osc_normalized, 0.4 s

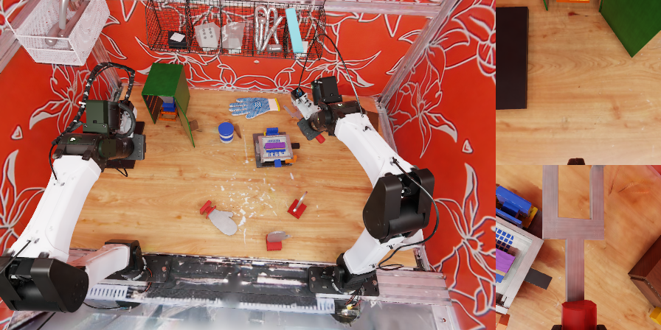R 439 -195 184, 55 6 -83, 55 -78 31, 21. L 295 310 217, 58 1 -82, 2 -100 0, 0. Camera -118 -13 857, 50 1 -86, 6 -100 2

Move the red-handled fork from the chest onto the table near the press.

[-0.330, 0.610, -0.158, 0.006, 0.002, -0.385, 0.69, 0.000, 0.000, 0.000, 0.000, 0.000, 0.000, 1.00]
